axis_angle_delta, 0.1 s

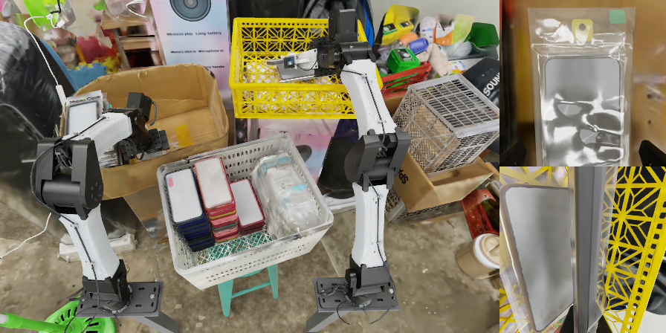R 608 -231 981, 80 18 -57, 56 13 82, 14. L 440 292 754, 33 10 -94, 30 -95 0, 93. Camera -170 -26 1528, 57 -1 -82, -2 -100 0

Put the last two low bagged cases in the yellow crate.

right position: 0.0 0.0 0.0; gripper: 0.0
left position: 0.0 -0.1 -0.5; rotation: -0.46 -0.31 0.83 0.1; gripper: 9.5
